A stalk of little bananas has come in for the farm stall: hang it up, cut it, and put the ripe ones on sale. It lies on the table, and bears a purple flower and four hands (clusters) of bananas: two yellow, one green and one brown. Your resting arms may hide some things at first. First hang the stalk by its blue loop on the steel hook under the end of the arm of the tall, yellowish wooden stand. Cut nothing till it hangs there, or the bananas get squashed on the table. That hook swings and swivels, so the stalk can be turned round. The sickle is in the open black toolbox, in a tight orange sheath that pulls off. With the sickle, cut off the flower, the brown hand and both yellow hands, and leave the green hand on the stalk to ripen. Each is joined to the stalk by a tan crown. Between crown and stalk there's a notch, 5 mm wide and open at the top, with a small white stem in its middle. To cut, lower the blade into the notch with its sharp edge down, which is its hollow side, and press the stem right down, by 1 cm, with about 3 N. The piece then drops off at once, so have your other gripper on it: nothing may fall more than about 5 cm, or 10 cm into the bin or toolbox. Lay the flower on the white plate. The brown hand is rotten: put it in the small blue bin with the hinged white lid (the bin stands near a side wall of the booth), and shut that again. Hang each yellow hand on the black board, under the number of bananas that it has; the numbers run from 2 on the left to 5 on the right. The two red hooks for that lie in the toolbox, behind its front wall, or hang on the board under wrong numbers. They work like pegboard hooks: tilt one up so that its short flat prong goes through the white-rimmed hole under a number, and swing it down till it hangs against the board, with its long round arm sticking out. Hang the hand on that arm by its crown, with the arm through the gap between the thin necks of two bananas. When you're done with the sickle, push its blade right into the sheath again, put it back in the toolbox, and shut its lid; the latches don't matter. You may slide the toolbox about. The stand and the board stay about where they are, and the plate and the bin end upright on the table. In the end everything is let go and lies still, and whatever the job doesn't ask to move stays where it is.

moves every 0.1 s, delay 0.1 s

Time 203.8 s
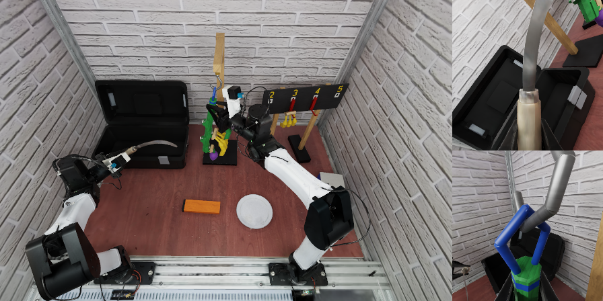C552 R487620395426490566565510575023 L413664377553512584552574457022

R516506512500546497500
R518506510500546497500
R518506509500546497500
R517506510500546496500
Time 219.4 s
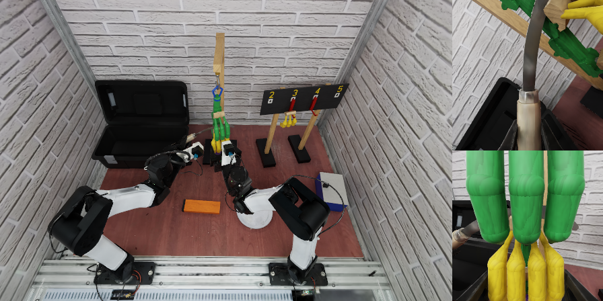C552 R496665389470485594595501530074 L465663394528496596554583488022

L499558497483500515490
L499563497482500517490
L499568497480500518490
L499564496481500517490
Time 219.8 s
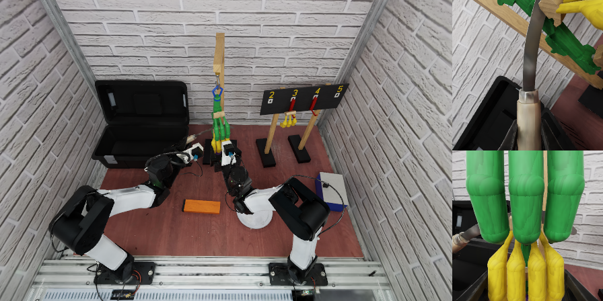C552 R496665389470485594595501530074 L465665394528497596554583487022

L499558496482501517490
L500543497487501513490
L500530498490501509490
L500522498493500507490
R500500498499500499500 L500516499495500505490
R500500496 L500509500497500504490
R501500495497500499500 L500504500498500502490
R501500494497500499500 L500500500499500502490
R502500491496500498500
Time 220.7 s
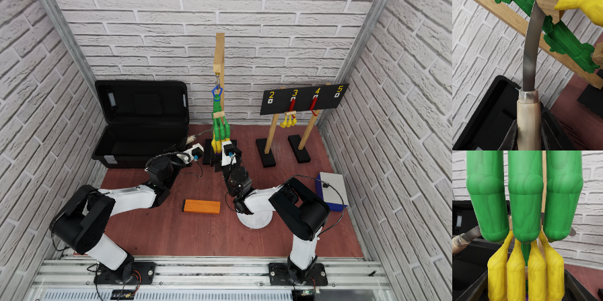C552 R497665389471485594595501530074 L465666394528497596554583487022

R502499489495500498500
R503498488495500498500
R502496491496500499500
R502496491496500500500
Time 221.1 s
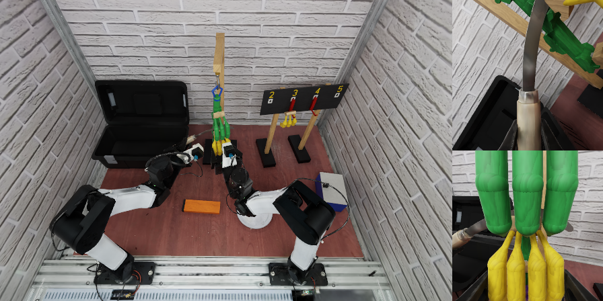C552 R497666387470489595595500530074 L465666394528497596554583487022

R502496491495500500500
R502495490496500500500
R502494492497499501500
R501496495
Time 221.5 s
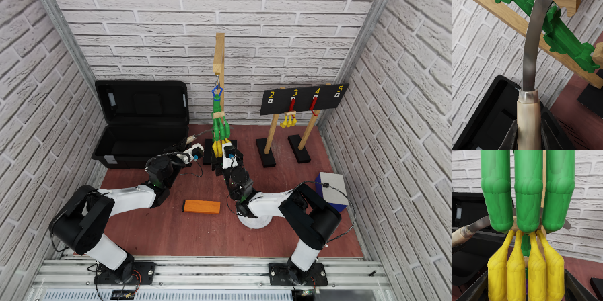C552 R498666385471492595596499530074 L465666394528497596554583487022

R501497496
R500496497
R500495497
R500495497
